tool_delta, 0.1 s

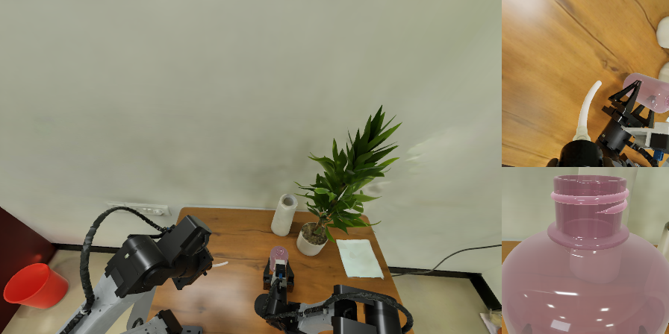R 125 802 282, 10 11 99, 99 -6 -10, 62. L -108 603 203, 27 92 29, 73 -39 56, 25. Camera 890, 2 72 69, 100 -3 0

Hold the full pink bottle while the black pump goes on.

R516464490500504504459 L500500500500500500475
